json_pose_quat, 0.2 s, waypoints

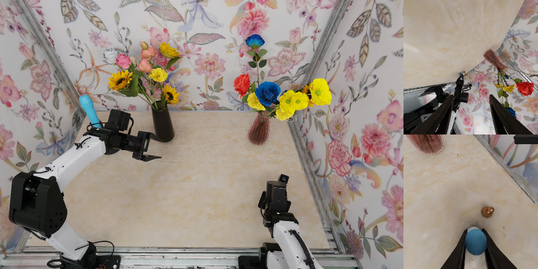R 237 -368 38, 62 -32 -71, -44 -90 2, 29. L 362 83 193, 20 -79 -59, 80 -21 56, 59. Camera -136 -82 870, 65 1 -76, 0 -100 0
{"right": {"position": [0.237, -0.368, 0.038], "rotation": [0.093, 0.903, -0.205, 0.367], "gripper": 0.029}, "left": {"position": [0.362, 0.083, 0.193], "rotation": [0.438, 0.769, 0.448, -0.126], "gripper": 0.059}}

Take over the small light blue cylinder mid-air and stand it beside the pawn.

{"right": {"position": [0.237, -0.366, 0.037], "rotation": [0.089, 0.903, -0.206, 0.367], "gripper": 0.000}, "left": {"rotation": [0.437, 0.769, 0.449, -0.127], "gripper": 0.060}}
